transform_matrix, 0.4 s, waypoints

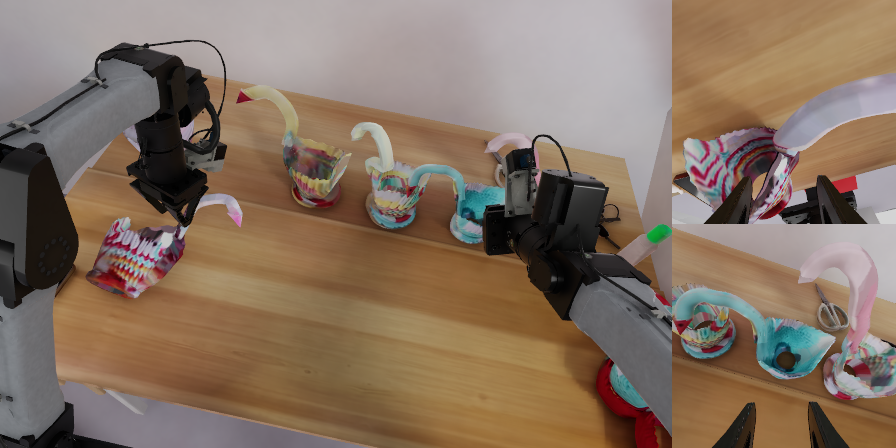R 454 -241 185, 80 6 -60, 23 -95 21, 39. L 363 274 123, -17 -1 -98, -37 -93 7, 47. Camera -3 -1 715, 57 2 -82, 18 -98 10
right matrix: 0.559 0.231 0.796 0.454 0.303 -0.951 0.064 -0.241 0.772 0.205 -0.602 0.185; gripper: 0.039
left matrix: 0.914 -0.367 -0.173 0.363 -0.374 -0.927 -0.009 0.274 -0.157 0.073 -0.985 0.123; gripper: 0.047

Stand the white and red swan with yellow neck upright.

right matrix: 0.674 0.143 0.725 0.387 0.148 -0.987 0.057 -0.290 0.724 0.069 -0.687 0.234; gripper: 0.040
left matrix: 0.852 -0.458 -0.253 0.367 -0.502 -0.853 -0.146 0.269 -0.149 0.251 -0.956 0.094; gripper: 0.046
